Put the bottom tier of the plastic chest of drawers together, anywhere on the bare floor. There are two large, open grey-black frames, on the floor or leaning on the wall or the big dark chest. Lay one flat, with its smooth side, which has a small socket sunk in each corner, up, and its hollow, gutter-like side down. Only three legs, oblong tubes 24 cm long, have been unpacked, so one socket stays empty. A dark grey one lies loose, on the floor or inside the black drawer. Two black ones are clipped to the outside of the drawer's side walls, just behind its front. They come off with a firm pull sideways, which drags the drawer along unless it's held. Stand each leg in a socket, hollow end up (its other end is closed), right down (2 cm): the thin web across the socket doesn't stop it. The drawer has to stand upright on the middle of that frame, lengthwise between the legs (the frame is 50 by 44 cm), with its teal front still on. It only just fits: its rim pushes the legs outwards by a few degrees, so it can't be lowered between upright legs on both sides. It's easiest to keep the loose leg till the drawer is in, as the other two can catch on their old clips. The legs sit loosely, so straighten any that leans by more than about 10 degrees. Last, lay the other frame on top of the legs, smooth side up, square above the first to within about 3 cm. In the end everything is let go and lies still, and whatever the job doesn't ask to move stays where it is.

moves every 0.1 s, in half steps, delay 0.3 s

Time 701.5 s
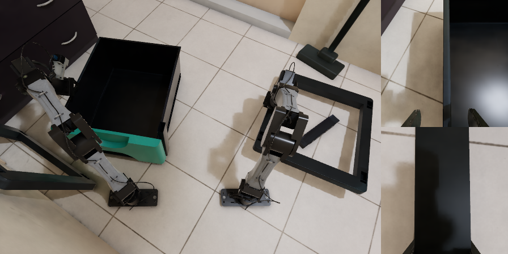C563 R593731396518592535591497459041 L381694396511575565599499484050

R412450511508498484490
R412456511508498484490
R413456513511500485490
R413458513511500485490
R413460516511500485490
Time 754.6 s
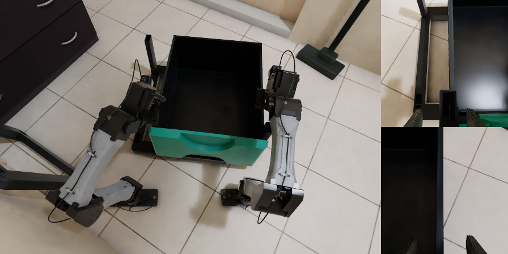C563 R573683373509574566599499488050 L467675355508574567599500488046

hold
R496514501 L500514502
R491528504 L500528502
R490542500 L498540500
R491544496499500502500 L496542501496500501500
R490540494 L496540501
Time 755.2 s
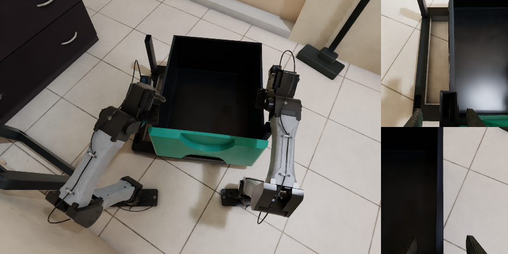C563 R573685374509574567599499488050 L468676356508574567599500488046

R490540494 L498540500
R490526492 L498528500
R490512492 L498514499
R491500496
R491496496
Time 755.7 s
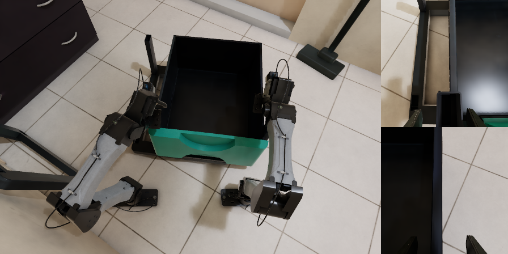C563 R573694374509575566599499488050 L468685356507574566599500488046

R491498496
R491498496
R493500497
R496502499
hold
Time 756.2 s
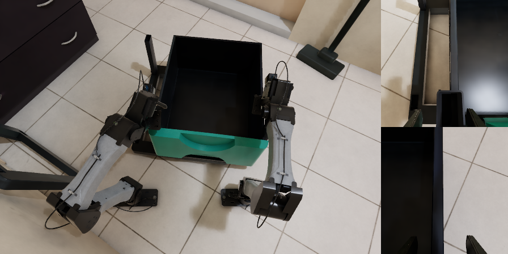C563 R572694374508574566599500488050 L467685356507574566599500489046

hold
hold
hold
R500500500500500498460 L498500500500500500460
R500500500500500498460 L498500500500500500460
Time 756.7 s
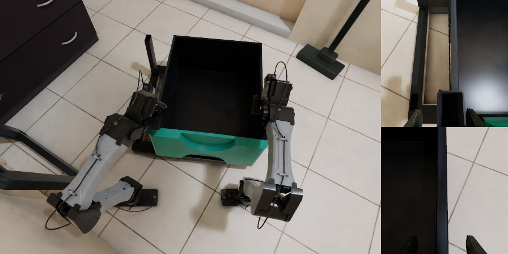C563 R572694373508574566599500488050 L468685356508575566599500488046

R502500500500500498471 L500500500500500500478
R504500499500500498489 L498500500500498500486
R506500499500500498491 L498500500500498500486
R506500499500500498491 L498500500500498500486
R504500499500500498491
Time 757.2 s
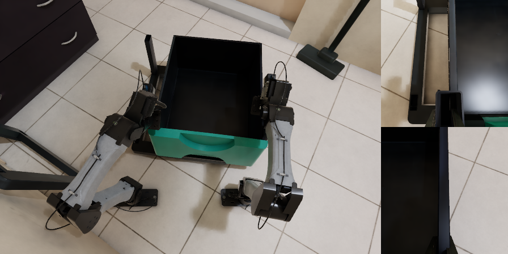C563 R571694374507574566599501488010 L468685356509575566599500487015

L484500502500498492490
L468498504498498484490
L456500504497500478490
L456500504497502478490
L458500504499506480490
L459500501500508482490
L461502501502510481490
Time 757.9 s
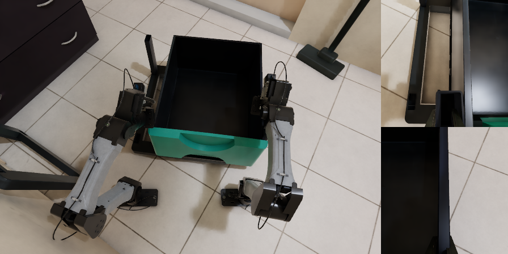C563 R571694373507574566599501488010 L461686357516575564599486491015

L476504502501516477490
L492486500502518481490
L502468500501520487490
L493440504501518496490
L475412514504516501490
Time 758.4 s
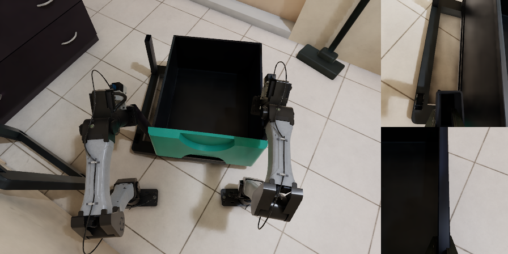C563 R571694373507574566599501488010 L448687358521573565597475497015

L455424525501518512490
L445446529495522522490
L455480527495522524490
L464500523499520521490
L482510510502514516490
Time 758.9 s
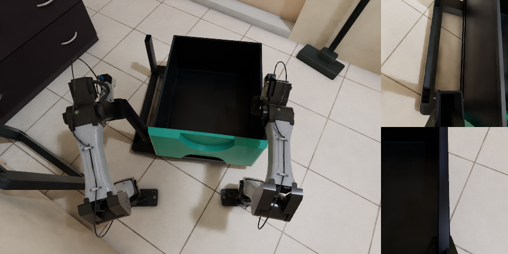C563 R571694373507574566599501488010 L440678359522579557597476495015

L493512506502510510490
L499508504503506505490
L502504500
L502496500
L504494499
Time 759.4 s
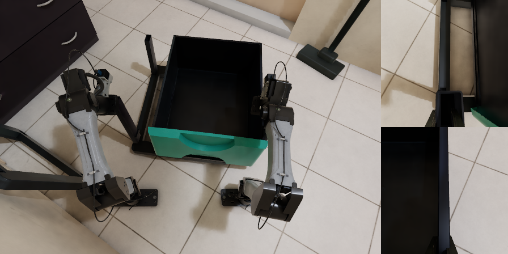C563 R571694373507574566599501488010 L435681362519582554598484489015

L504494501
L504494501
L504496501
L504496501
L504498501
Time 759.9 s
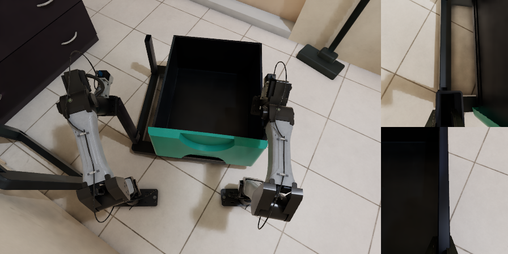C563 R571694373507574566599501488010 L435681362519582554598485488015

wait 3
L503514497
L503530495500504498490
L503538493
L501536496
L500526498
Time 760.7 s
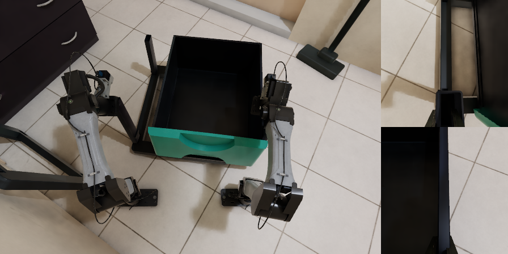C563 R571694373507574566599501488010 L436682362519581555598486487015

L500518500
L499514504
L496516509
L498518511498498500490
L501516512500498502490
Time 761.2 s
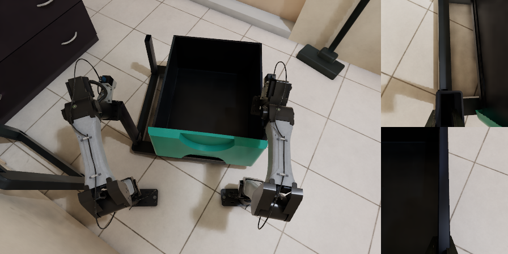C563 R571694373507574566599501488010 L436686362520580556598486485015

L502518501501496504490
L506512492506494507490
L512506481509494512490
L517504475512494516490
L514504480510494516490
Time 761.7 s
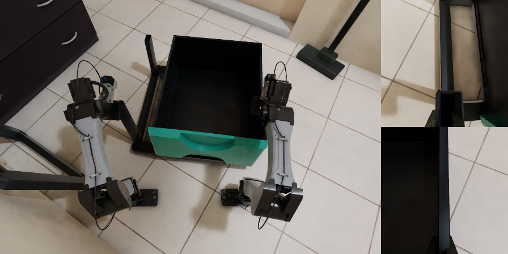C563 R571694373507574566599501488010 L436689363518579558598489485015

L507508486508492515490
L497512495502492510490
L490514500499492506490
L488514501499492504490
L491514498499494504490
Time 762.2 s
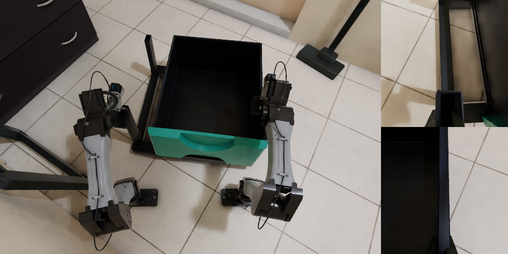C563 R571694373508574566599501488010 L441690359512575565599498483015

L492512500499494504490
L491512504497494503490
L489512505495494503490
L491512504495496503490
L491512504497496503490
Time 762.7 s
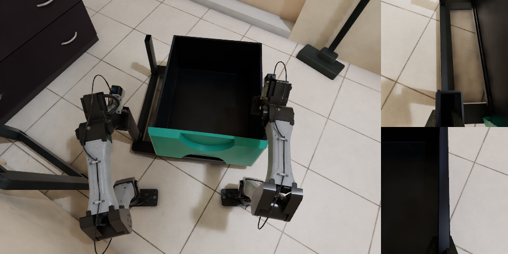C563 R571694373508574566599501488010 L441690358512574566599499484015

L491510504497496505490
L490508502497496505490
L492506502
L492506502
L490506502
L490506502
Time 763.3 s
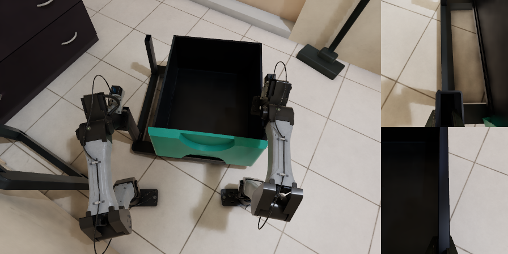C563 R571694373508574566599500488010 L441690358511574566599499485015

L492506502
L487498505494498499490
L483492506491498496490
L482484510488500493490
L483476508489500490490
L486468503489502490490
L488466501489502488490
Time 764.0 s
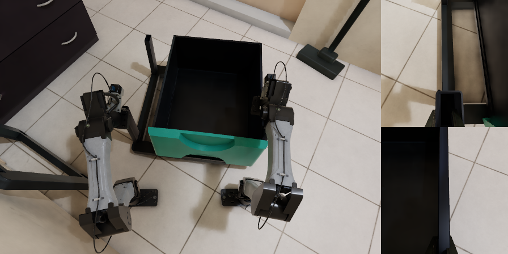C563 R571694373508574566599500488010 L440690360512576564599496487015

L488460501493504489490
L490456502495504489490
L496474499500504490490
L501492498503504493490
L504502493501504496490
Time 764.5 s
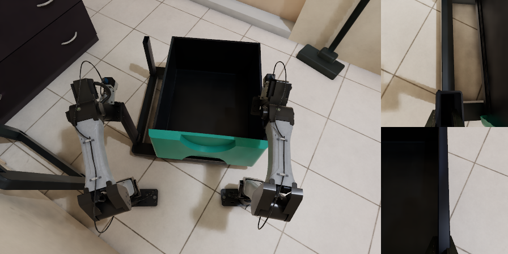C563 R571694373507574566599499489010 L436688362517582555599488488015

L505508495
L506506499
L505504503
L505498505504502499490
L508496508506502501490
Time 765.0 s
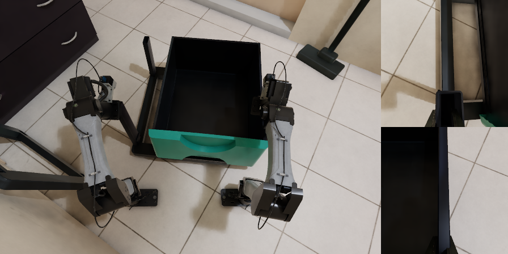C563 R571694373507574566599499489010 L435689363518582554598486488015

L508494500511500504490
L511490495516500506490
L517492486519502512490
L523494482518502514490
L519498483516500515490
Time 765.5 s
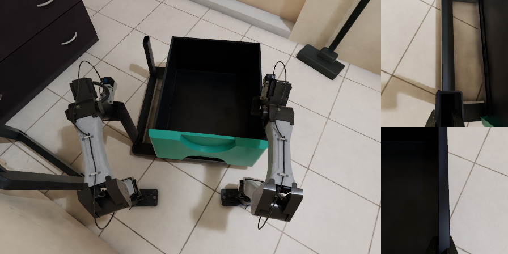C563 R571694373507574566599499489010 L436690362517581557599488488015

L513500487511500514490
L503504493507498511490
L496510499502498508490
L494512499501498506490
L494510499
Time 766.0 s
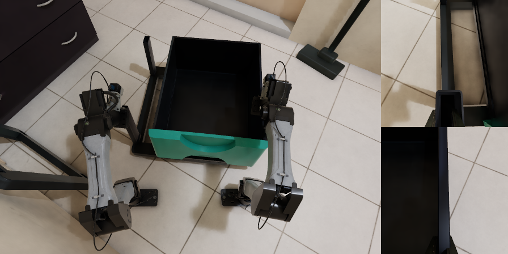C563 R571694373508574566599499489010 L441690359511575565599497486015

L494510499
L492510500
L492508500
L492508500
L492508500
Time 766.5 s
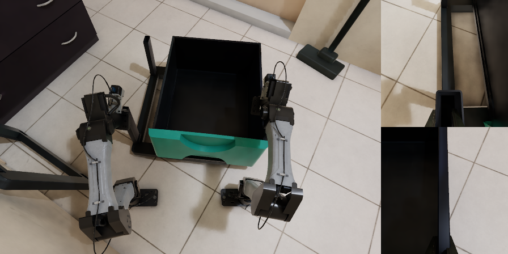C563 R571694373508574566599500489010 L441690358510574567599498487015

L492508500
L492508500
L492508500
L491498488
L490488476501496504490
L491486478
L491490481
L492494483
L494496485
L498500484
L500502484
L500504484
L499506486
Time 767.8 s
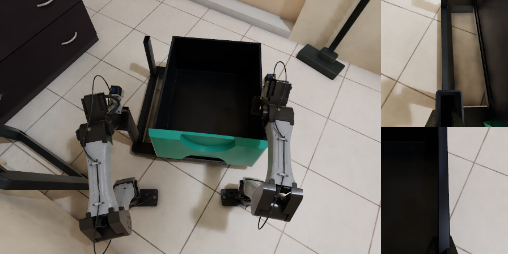C563 R571694373508574566599500489010 L441690358510573567599499487015

L497506486
L497506486
L497504486494498501531
L497504486494498501531
L499504488496500501522
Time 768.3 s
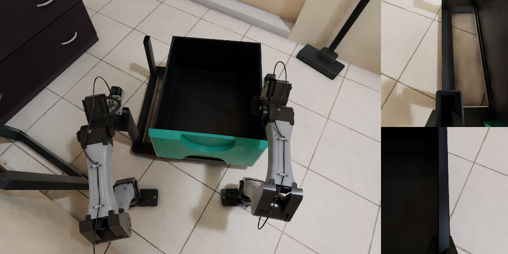C563 R571694373508574566599500489010 L441690357509573568599500488019

L505498495
L507496496
L507496496
L508494498
L508490500
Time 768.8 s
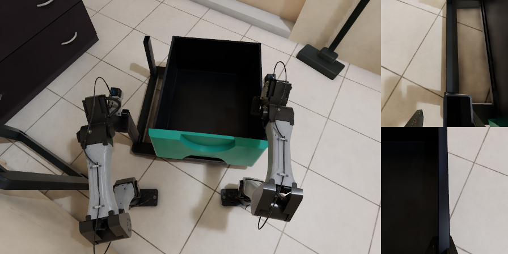C563 R571694373508574566599500489010 L439691356506575566599502489045

L506472501
L503454503
L505416511
L508394517506500501500
L535408543
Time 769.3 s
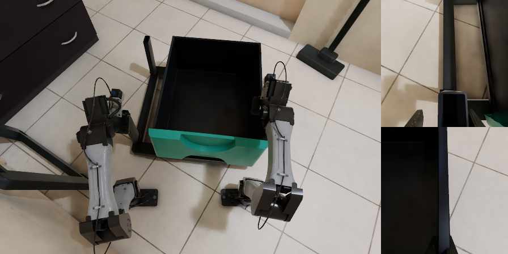C563 R571694373508574566599500489010 L441689354507576565599500488045

L563428567506498499500
L577464582501490498505
L579488588501482496505
L576500593503478497500
L576504593503478497500
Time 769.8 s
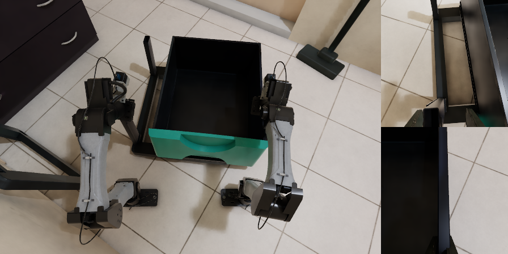C563 R571694373508574566599500489010 L452674362513575565598500479047

L567500585507480496500
L559502576507482496500
L540508556508484498500
L530510546508486498500
L513512530506488499500
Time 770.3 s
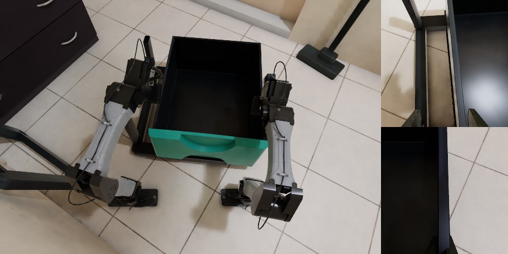C563 R571694373508574566599500489010 L470680379512577563598499483049

L502522518504490499500
L498522511502490500500
L497516507500492502500
L497502507502494501500
L497500507502494501500
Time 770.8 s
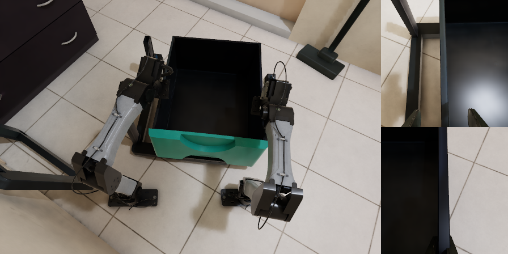C563 R571694373508574566599500489010 L474683384510575565599499486049

L499500506502494500500
L499500506502494500500
L499500506
L499502504
L499502504
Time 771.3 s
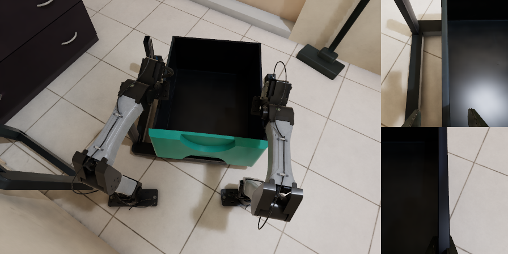C563 R571694373508574566599500489010 L474683384509575565599499488049

L501502504
L502502501
hold
hold
hold
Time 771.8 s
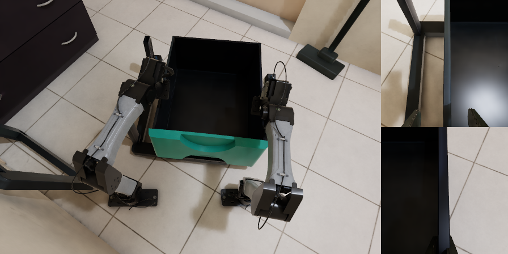C563 R571694373508574566599500489010 L474684384508575566599499489049

hold
L500512502
L500526502
L500540498500502502500
L497546495
L496540493
L494532491
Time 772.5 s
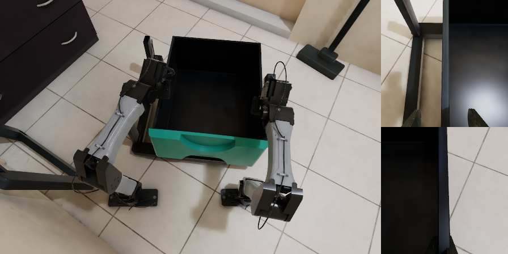C563 R571694373508574566599500489010 L475688386508575566599499489049

L493516489
L493502489
L496492491
L496490491
L496492493
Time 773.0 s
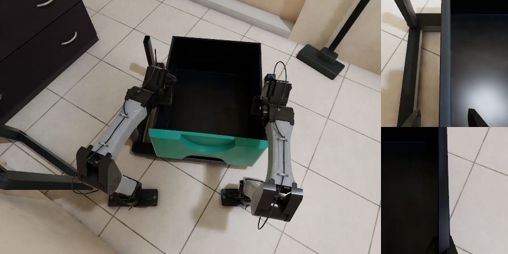C563 R571694373508574566599500489010 L475695386508576565599499489049

L497492495
L497498497
L498502499500502502460
L500502498500502500460
L500500500500502500472
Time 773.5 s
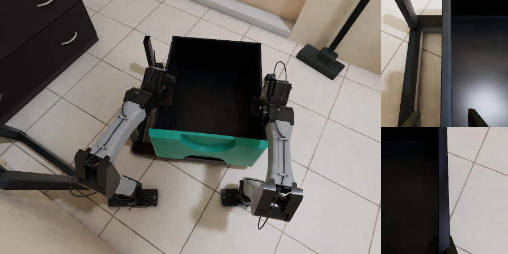C563 R571694373508574566599500489010 L474693385508574566599499489049

L496500501500500500490
L496498501500500502491
L496500501500500502492
L496498501500500502492
L496498501
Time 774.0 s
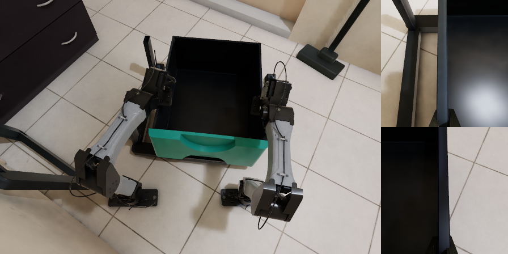C563 R571694373508574566599500489010 L475694385509574566599499488010

L498498500
L498498500
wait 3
R492498502 L490498500
R486498501 L482496502
R472496505 L466496504
R460496505 L453496503
R450496506 L443496503
R446496507 L441496502
R444496507 L439496504
R444496507 L439496504
R448496506 L443494503
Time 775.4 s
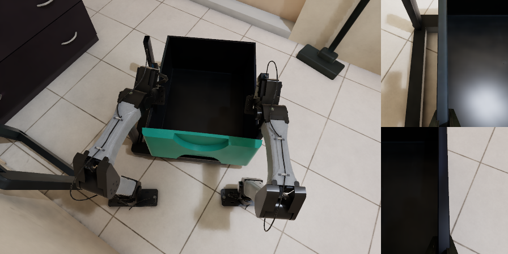C563 R563694374507574566599500489010 L467694386509575566599498488010

R452496505 L446494505
R460498503 L454496505
R466498504 L460496503
R472498503 L466498504
R474500504 L470498503
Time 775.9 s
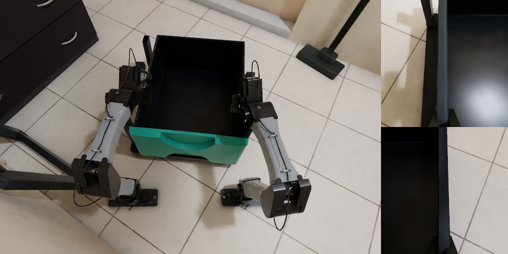C563 R551694376507574567599500489010 L455694387509575566599498488010

R482500502 L478498501
R486500501 L480498503
R486500501 L480498503
R484500502 L480498503
R486500503 L480498503
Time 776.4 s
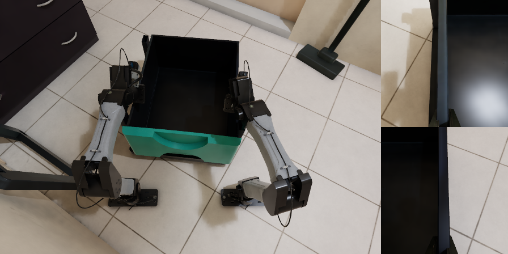C563 R547694376507574567599500489010 L451694387509575566599498488010

R486500503 L481498505
R488500503 L484498504
R492500502 L488498503
L493498504
L495498503
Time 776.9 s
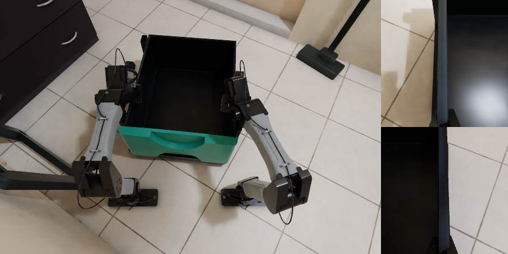C563 R544694377507574567599500489010 L448694387509574566599498489010

L495498503
L495498503
L497498503
hold
R504500499
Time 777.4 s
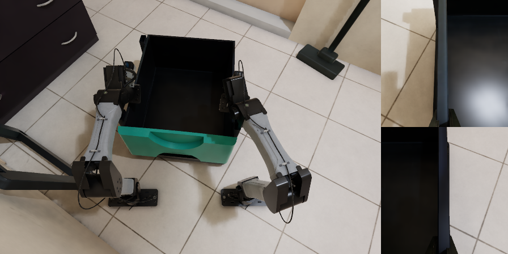C563 R543694377507574567599500489010 L447694387509574566599498489010

R504500499
R506500499
R506500499
R504500499
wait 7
R502500500500500500536
R502500500500500500536
R499498502500498502523
R490498502501494506500
R488480501501494506500
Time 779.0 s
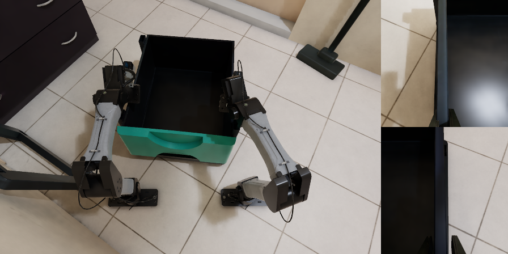C563 R545694376511574566599497487044 L446694387509574566599498489010

R490460500501494506500
R489424498501494506500
R489400498503494505500
R486398466508494508500
R486406431512494507500
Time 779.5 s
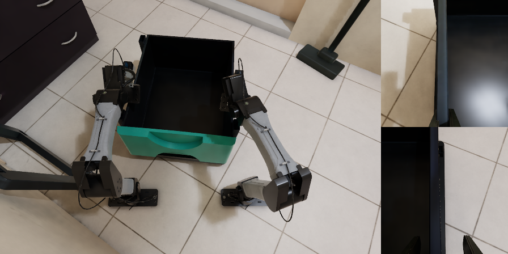C563 R545687375511575565599496487044 L446694387509574566599498488010

R485430395516494508500
R488436380525496510500
R495456382525500510500
R501486393516504506500
R503516425509508504500
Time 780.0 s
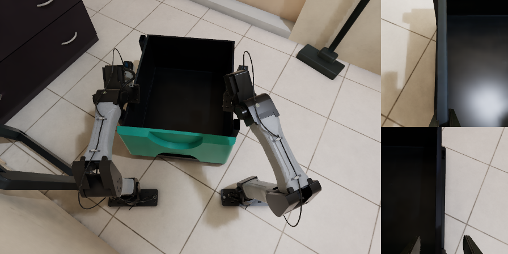C563 R543672361506571570600499492044 L446694387509574566599498488010

R504526450509510504500
R507536476505510503500
R506536490502510501500
R503528497500506502500
R498518499
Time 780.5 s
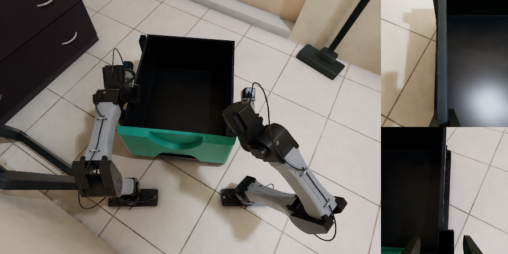C563 R543671344503564577600504493044 L446694387509574566599498488010

R497510497
R497510497
R495510497
R495512497
R496508499
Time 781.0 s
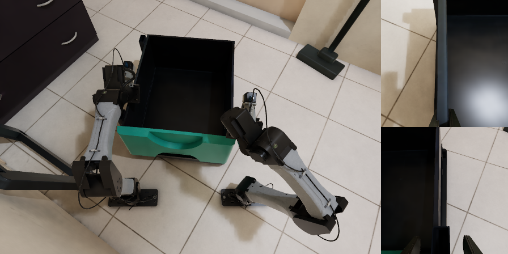C563 R544673343506564577599504489044 L446694387509574566599498488010

R498504499
hold
hold
hold
hold
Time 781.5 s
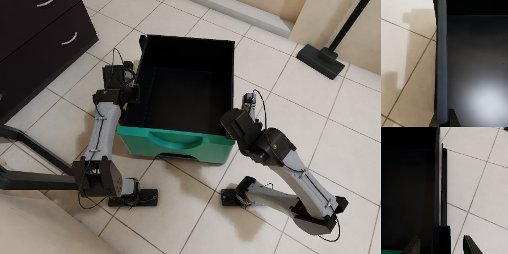C563 R544674343505564577599504490044 L446694387509574566599498488010

R498514500
R498528500
R498538499
R500540498
R500540500
R502540500
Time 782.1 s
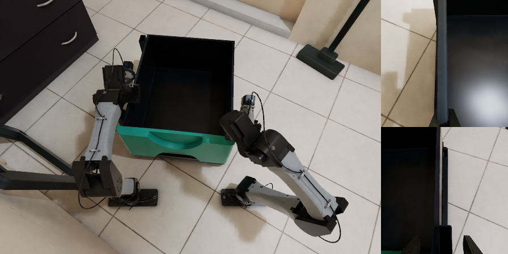C563 R543678343505564577599505490044 L446694387509574566599498488010

R502526500
R501512498
hold
hold
hold
